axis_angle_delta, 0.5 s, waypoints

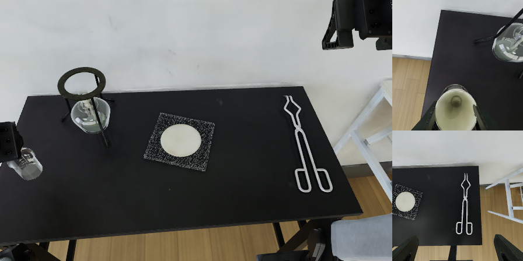R 272 -291 322, 50 1 -87, -2 -100 -2, 92. L 260 327 116, 61 9 -78, 15 -99 0, 41. Camera -83 10 573, 61 -9 -79, -9 -99 4

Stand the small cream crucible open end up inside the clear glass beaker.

right position: 0.0 0.0 0.0
left position: 0.0 0.1 -1.2; rotation: 0.92 -0.32 0.24 0.4; gripper: 3.0
